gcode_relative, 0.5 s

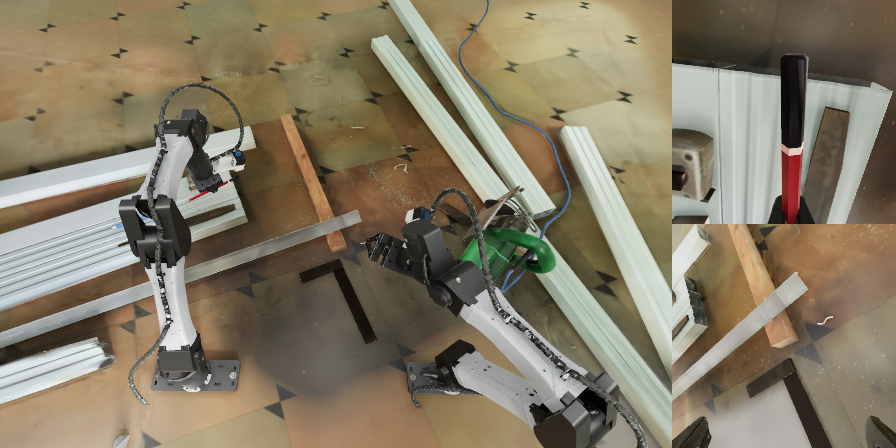R 243 -144 193, 64 39 -67, -6 -84 -54, 93. L 472 317 121, 13 -1 -99, -85 -51 -11, 7. Camera -156 -33 932, 53 1 -85, 1 -100 0

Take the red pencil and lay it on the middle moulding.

T1 G91 G1 X-0.9 Y-0.3 Z0.2 A0.0 B0.0 C0.0 S93.2
T2 G91 G1 X3.0 Y27.7 Z-41.7 A1.0 B-0.4 C0.3 S0.0
